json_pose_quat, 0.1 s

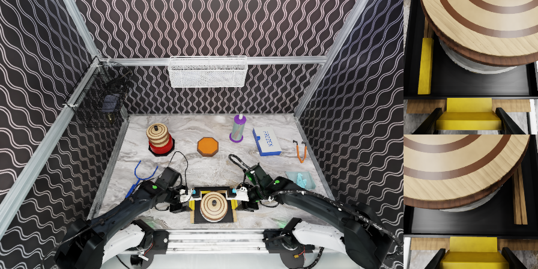R 140 -94 62, -1 58 -82, 100 3 0, 56. L 137 116 63, 2 -59 -81, -100 -3 0, 56. Camera -124 53 879, 62 1 -78, 0 -100 -1
{"right": {"position": [0.140, -0.094, 0.062], "rotation": [0.217, -0.663, -0.685, -0.213], "gripper": 0.056}, "left": {"position": [0.137, 0.116, 0.063], "rotation": [0.214, 0.683, -0.662, 0.221], "gripper": 0.056}}

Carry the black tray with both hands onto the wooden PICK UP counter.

{"right": {"position": [0.140, -0.094, 0.061], "rotation": [0.217, -0.664, -0.684, -0.212], "gripper": 0.080}, "left": {"position": [0.137, 0.117, 0.062], "rotation": [0.215, 0.680, -0.664, 0.223], "gripper": 0.079}}
